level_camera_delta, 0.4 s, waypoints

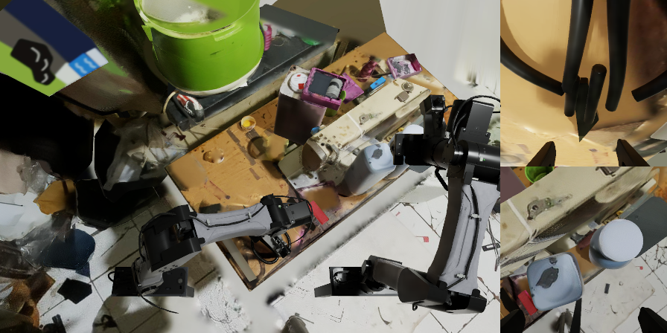R 385 741 352, 0 86 51, 100 0 -1, 92. L 21 1010 240, -18 95 27, -76 4 -64, 52. Camera 1054, 0 93 38, 100 -1 0

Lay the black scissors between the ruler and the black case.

R500500500500500500500 L404413550498506506540
